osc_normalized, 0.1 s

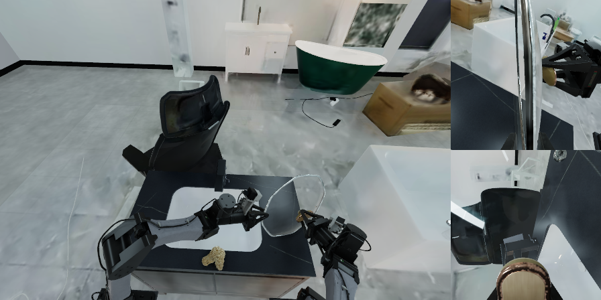R 280 -334 169, 88 35 -32, -31 -10 -95, 34. L 273 -178 187, 23 -95 -22, -90 -29 32, 20. Camera -72 -36 876, 70 2 -71, 4 -100 1

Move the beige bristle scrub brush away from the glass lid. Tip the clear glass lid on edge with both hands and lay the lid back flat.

[0.001, 0.001, -0.010, -0.003, -0.005, 0.000, 1.00, -0.001, 0.000, -0.011, -0.007, 0.001, 0.002, 0.70]
